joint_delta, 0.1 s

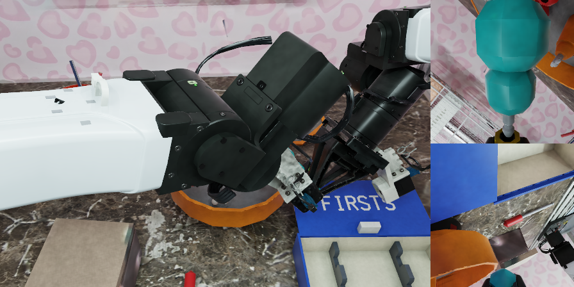R joints 11 109 86 -84 -39 103, 271 -147 131, -34 59 -74, -91 1 42, 15. L joints -63 100 84 -31 -44 96, 308 -42 222, 84 -12 -53, -29 72 -63, 15. Camera -56 19 543, 71 -4 -70, -6 -100 0

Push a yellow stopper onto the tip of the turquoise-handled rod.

R500500500500500500485 L494503501498496494485
